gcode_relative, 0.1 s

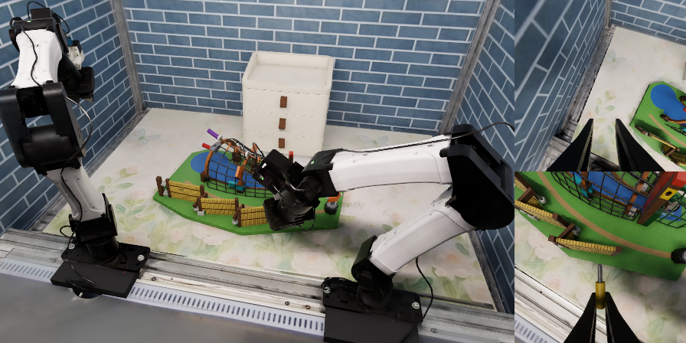R 123 -90 97, 42 28 -87, 52 -86 -2, 12. L 262 445 290, 54 19 -82, 34 -94 1, 31. Camera -467 -153 704, 77 15 -62, 20 -98 0

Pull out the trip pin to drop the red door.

T1 G91 G1 X-3.7 Y-1.9 Z-12.5 A-0.4 B0.0 C0.8 S0.0
